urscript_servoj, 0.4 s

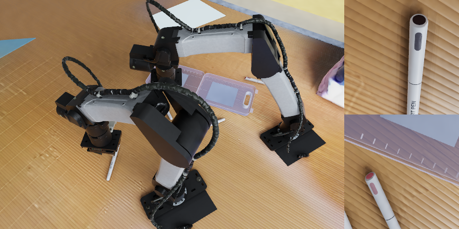R joints 52 127 115 -74 19 79, 319 85 95, 28 -16 -95, -47 -88 1, 36. L joints 32 82 53 -59 -2 67, 194 361 67, 1 5 -100, -56 -82 -5, 36. Camera -178 332 720, 50 -27 -82, -47 -88 0
servoj([0.8992, 2.2246, 2.0030, -1.2968, 0.3232, 1.3813]) # right
rq_move(156) # right
servoj([0.5661, 1.4319, 0.9218, -1.0295, -0.0368, 1.1684]) # left
rq_move(156) # left

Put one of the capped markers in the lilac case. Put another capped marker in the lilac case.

servoj([0.9389, 2.3759, 2.2139, -1.3772, 0.2292, 1.2545]) # right
rq_move(155) # right
servoj([0.5663, 1.4390, 0.9083, -1.0460, 0.0040, 1.1768]) # left
rq_move(154) # left
